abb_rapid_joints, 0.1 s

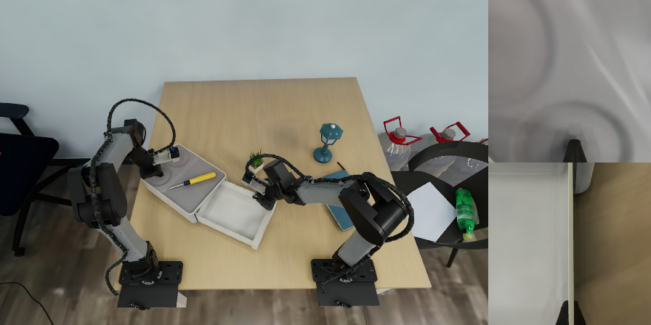R joints 41 92 42 -3 -15 -19, 254 -36 43, 26 57 -78, 90 -43 -1, 3. L joints 8 100 75 -62 13 77, 327 313 94, 8 -23 -97, -94 -35 1, 0. Camera -195 -15 930, 56 2 -83, -1 -100 -3
T_ROB_R: MoveAbsJ [40.5,92.1,41.5,-3.3,-15.4,-19.2], vmax, fine, tool0;
T_ROB_R: g_MoveTo 2.8;
T_ROB_L: MoveAbsJ [7.5,100.0,75.0,-62.3,13.5,76.6], vmax, fine, tool0;
T_ROB_L: g_MoveTo 0.0;

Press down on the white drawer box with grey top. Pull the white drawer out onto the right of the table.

T_ROB_R: MoveAbsJ [41.0,92.5,42.1,-3.3,-14.3,-18.5], vmax, fine, tool0;
T_ROB_R: g_MoveTo 0.0;
T_ROB_L: MoveAbsJ [7.4,99.8,73.1,-60.4,13.2,76.5], vmax, fine, tool0;
